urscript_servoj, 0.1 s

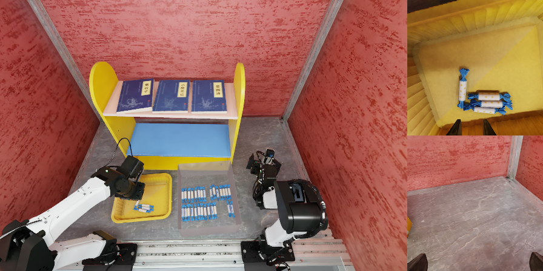R joints -1 91 15 62 11 6, 372 -344 115, 95 -21 -23, -23 -97 -5, 93. L joints -26 69 47 -57 -6 -18, 207 223 104, 22 1 -98, -13 -99 -3, 20. Camera -118 -62 887, 63 0 -77, -1 -100 -1
servoj([-0.0156, 1.5863, 0.2547, 1.0902, 0.1917, 0.1031]) # right
rq_move(0) # right
servoj([-0.4458, 1.2030, 0.8219, -0.9930, -0.1036, -0.3116]) # left
rq_move(200) # left

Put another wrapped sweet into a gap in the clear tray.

servoj([-0.3643, 1.1563, 0.7570, -0.9101, -0.0439, -0.1620]) # left
rq_move(198) # left
